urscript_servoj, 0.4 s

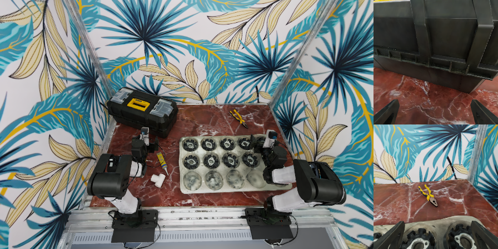R joints -7 86 11 68 -4 1, 365 -340 130, 99 -6 -13, -6 -100 -3, 92. L joints -3 92 20 54 -1 4, 391 284 91, 95 -4 -32, -7 -99 -8, 92. Camera -123 87 862, 62 -2 -79, -2 -100 2
servoj([-0.1286, 1.5052, 0.1998, 1.1902, -0.0676, 0.0196]) # right
rq_move(0) # right
servoj([-0.0563, 1.6061, 0.3440, 0.9498, -0.0107, 0.0689]) # left
rq_move(0) # left

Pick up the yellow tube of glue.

servoj([-0.0272, 1.4604, 0.3336, 0.8138, -0.0528, 0.1034]) # right
servoj([-0.0785, 1.4870, 0.3785, 0.6858, -0.0066, 0.2656]) # left
